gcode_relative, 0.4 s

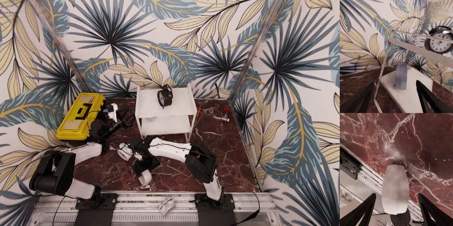R 127 60 82, -27 19 -94, 57 -76 -32, 84. L 398 150 257, 74 -67 9, -66 -68 31, 83. Camera -104 -67 889, 62 -1 -78, 0 -100 1

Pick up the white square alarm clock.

T1 G91 G1 X-1.8 Y1.8 Z-7.7 A0.0 B0.3 C0.0 S77.3
T2 G91 G1 X0.0 Y0.0 Z0.0 A0.0 B0.0 C0.0 S83.6
